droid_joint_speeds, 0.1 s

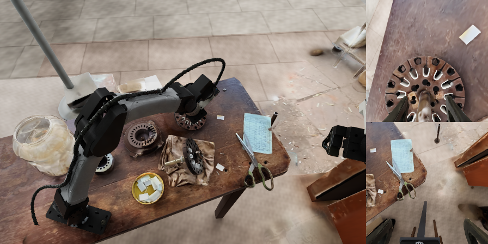R joints -14 78 98 -84 -7 -12, 277 -357 310, 44 1 -90, 0 -100 -2, 93. L joints -35 127 100 -36 -16 9, 462 45 73, 51 -3 -86, -55 -77 -31, 49. Camera -48 -48 772, 53 15 -83, 27 -96 0

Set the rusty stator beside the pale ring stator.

[0.00, 0.00, 0.00, 0.00, 0.00, 0.00, 0.00, 0.00, 0.01, 0.00, 0.00, 0.01, 0.00, 0.51]
